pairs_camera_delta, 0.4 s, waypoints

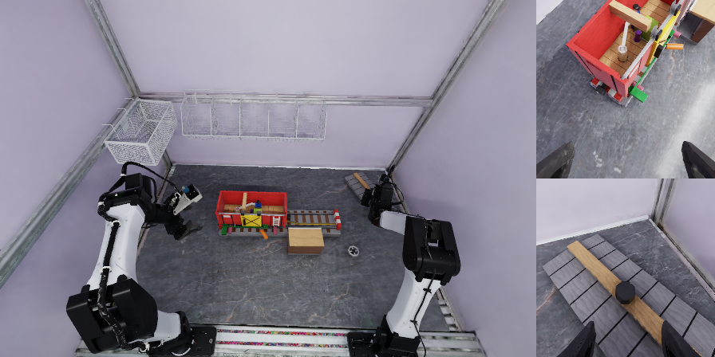R 465 71 980, 34 -26 91, 92 31 -26, 54. L -245 126 728, 53 22 82, 55 64 -53, 89. Camera 859, 1 -64 -77

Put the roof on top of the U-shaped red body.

R: position x=+15 y=-14 z=+45 rotation rx=+0.2 ry=+0.0 rz=+0.0 grip=+4 | L: position x=+0 y=+0 z=+0 rotation rx=-0.1 ry=+0.0 rz=-0.1 grip=+1
